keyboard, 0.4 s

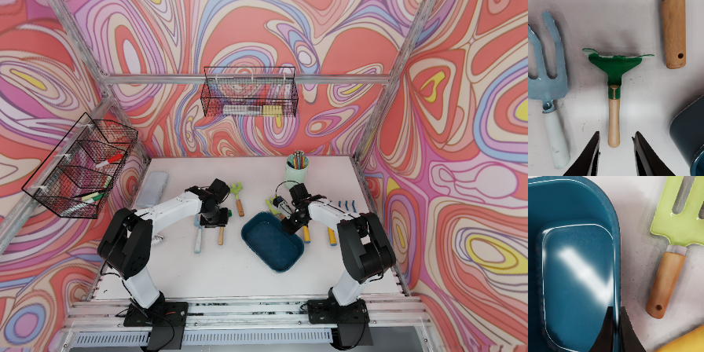R 85 845 421, -38 92 11, 70 21 69, 6. L -182 829 428, 7 99 15, 100 -7 1, 37. Camera 899, 0 77 64, 100 0 0

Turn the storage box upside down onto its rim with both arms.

R> a1 r31 s1 e1 x6 L> d6 r25 s10 i3 q6 l13 z42
